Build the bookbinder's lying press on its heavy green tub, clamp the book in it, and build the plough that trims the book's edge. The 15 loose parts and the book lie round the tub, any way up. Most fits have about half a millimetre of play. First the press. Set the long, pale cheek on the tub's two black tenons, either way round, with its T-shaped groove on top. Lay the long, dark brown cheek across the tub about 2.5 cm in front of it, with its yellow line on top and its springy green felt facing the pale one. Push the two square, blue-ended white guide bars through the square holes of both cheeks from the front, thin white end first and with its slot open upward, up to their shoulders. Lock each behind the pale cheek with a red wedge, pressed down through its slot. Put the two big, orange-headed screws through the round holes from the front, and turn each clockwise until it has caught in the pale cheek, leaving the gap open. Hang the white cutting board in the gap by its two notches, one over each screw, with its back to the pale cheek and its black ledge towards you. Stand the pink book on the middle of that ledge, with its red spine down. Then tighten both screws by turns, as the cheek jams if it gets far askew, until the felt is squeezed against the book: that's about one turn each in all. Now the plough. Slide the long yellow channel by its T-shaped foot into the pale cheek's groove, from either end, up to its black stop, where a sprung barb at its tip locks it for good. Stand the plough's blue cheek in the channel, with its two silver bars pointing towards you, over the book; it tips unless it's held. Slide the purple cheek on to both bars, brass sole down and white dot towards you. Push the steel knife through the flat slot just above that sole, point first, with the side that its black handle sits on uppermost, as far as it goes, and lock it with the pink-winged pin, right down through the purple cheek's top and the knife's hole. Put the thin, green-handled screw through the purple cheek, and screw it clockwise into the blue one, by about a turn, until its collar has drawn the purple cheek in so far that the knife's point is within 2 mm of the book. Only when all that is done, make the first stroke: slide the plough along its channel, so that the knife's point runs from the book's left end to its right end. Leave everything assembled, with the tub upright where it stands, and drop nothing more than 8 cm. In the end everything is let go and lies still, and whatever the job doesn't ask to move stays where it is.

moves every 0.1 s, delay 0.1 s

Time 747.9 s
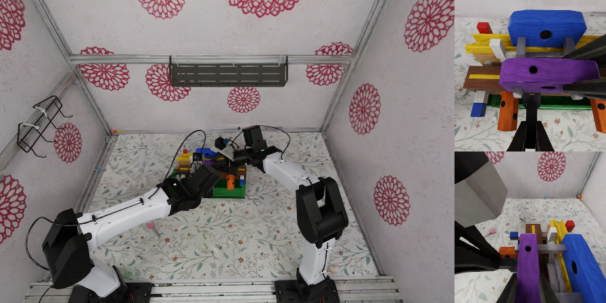C550 R481668375407536503503498600022 L474676364502568574600500497012

L499493509504498499500
L499493510505498499500
L499493511504498499500
L500493512504498499500
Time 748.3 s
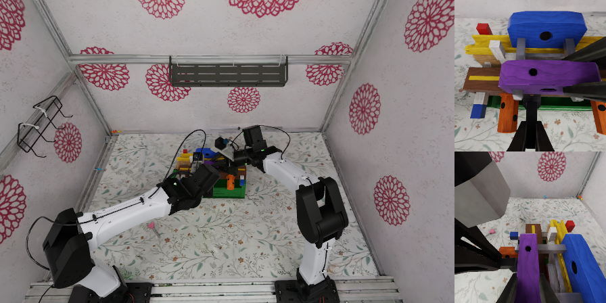C550 R481668375407536503503498600022 L474676365502568574600500497012

L500493513504498498500
L501493513504499498500
L501494513504499498500
L502494513504499498500
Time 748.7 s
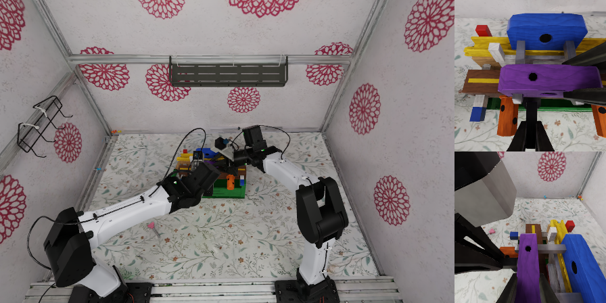C550 R481668375407536503503498600022 L474676366503568573600500496012

L502494513504498497500
L502493513505498497500
L501493509505498498500
L500493505505497498500
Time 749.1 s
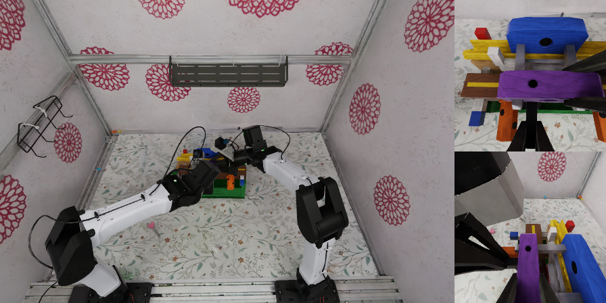C550 R481668375407536503503498600022 L474676367503568573600500497012

L500493505505497498500
L500493506505497498500
L500493506505498499500
L500493506505498498500
L500493506505497498500
L500493506505497498500
L500493505505497498500
L500493505505498499500
L500494505505498499500
L500494505505498499500
L500494505504498498500
L500494505503498498500
L500494505503498498500
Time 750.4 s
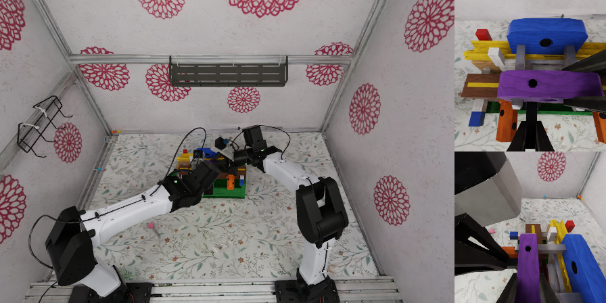C550 R481668375407536503503497600022 L474676367502567574600500497012

L500494505503498498500
L500496504502499499490
L500497502
L500498502501499499520
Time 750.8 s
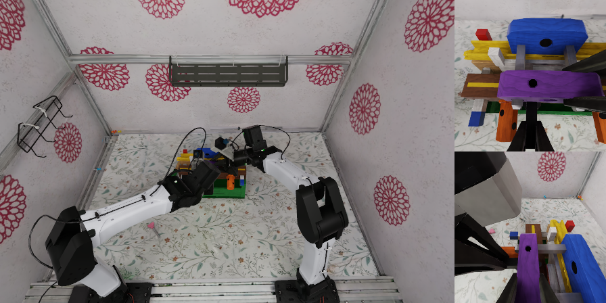C550 R481668375407536503503497600022 L474676367502567574600500497012

L500498502501499499521
L500499501500500500516
L499509493494503502500
L499509493494503503500
